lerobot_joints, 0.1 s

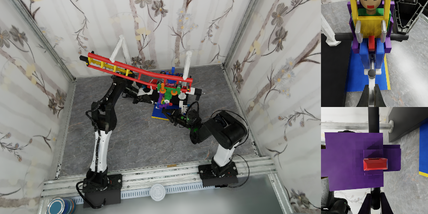R joints 28 100 22 74 -23 87, 325 -59 128, 63 77 -10, -4 -9 -99, 13. L joints -19 144 133 -80 56 93, 411 21 117, -29 -77 -57, -93 37 -1, 8. Camera -129 -4 961, 50 -3 -86, -10 -99 -2
{"right_j1.pos": 27.5, "right_j2.pos": 100.5, "right_j3.pos": 22.2, "right_j4.pos": 73.6, "right_j5.pos": -23.4, "right_j6.pos": 86.9, "right_grip.pos": 14, "left_j1.pos": -19.1, "left_j2.pos": 144.4, "left_j3.pos": 132.8, "left_j4.pos": -80.0, "left_j5.pos": 56.4, "left_j6.pos": 93.0, "left_grip.pos": 8}

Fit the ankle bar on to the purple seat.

{"right_j1.pos": 27.5, "right_j2.pos": 100.4, "right_j3.pos": 22.2, "right_j4.pos": 73.3, "right_j5.pos": -22.9, "right_j6.pos": 86.9, "right_grip.pos": 0, "left_j1.pos": -19.0, "left_j2.pos": 145.1, "left_j3.pos": 131.6, "left_j4.pos": -78.8, "left_j5.pos": 57.9, "left_j6.pos": 92.8, "left_grip.pos": 0}
